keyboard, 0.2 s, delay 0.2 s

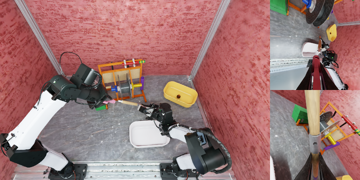R 51 734 466, -69 26 68, 42 -61 67, 16. L -125 538 377, 50 81 31, 71 -59 38, 20. Camera 883, 0 77 63, 100 0 0

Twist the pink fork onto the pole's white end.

R> a1 r1 s1 k1 j1 x16 L> d5 r1 w3 l1 x13
